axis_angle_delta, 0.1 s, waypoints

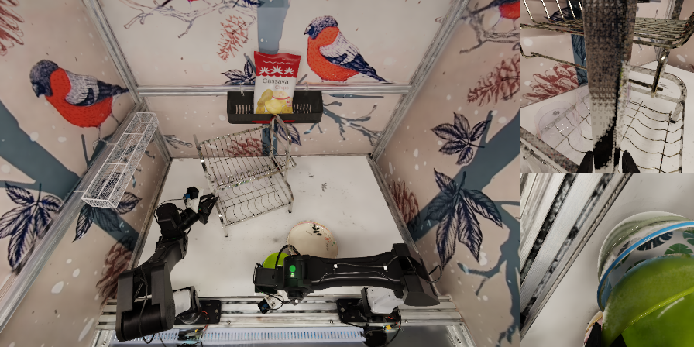R 66 -33 119, 22 -7 -97, 80 58 14, 5. L 346 245 202, 77 -63 -10, -63 -78 2, 21. Camera -111 62 898, 64 0 -77, -1 -100 -1

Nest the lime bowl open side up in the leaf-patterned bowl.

right position: 0.3 0.9 -1.5; rotation: 0.96 -0.29 0.03 3.2; gripper: 0.0
left position: 0.0 0.0 0.0; rotation: -0.62 0.65 0.44 0.1; gripper: 0.0
